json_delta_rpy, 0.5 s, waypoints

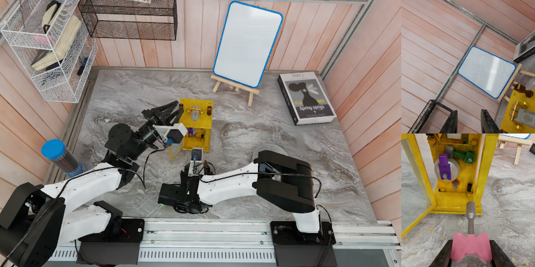R 212 30 81, 91 -10 -40, -7 -99 8, 35. L 290 99 287, 69 -70 19, -22 -46 -86, 25. Camera -151 41 839, 54 -2 -84, 1 -100 2

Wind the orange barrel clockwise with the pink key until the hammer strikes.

{"right": {"position": {"x": 13.7, "y": 34.1, "z": -30.0}, "rotation": {"roll": -5.2, "pitch": -8.9, "yaw": 1.4}, "grip": 0.00}, "left": {"position": {"x": -0.6, "y": 0.3, "z": 0.7}, "rotation": {"roll": -0.2, "pitch": -0.1, "yaw": 0.4}, "grip": 0.28}}
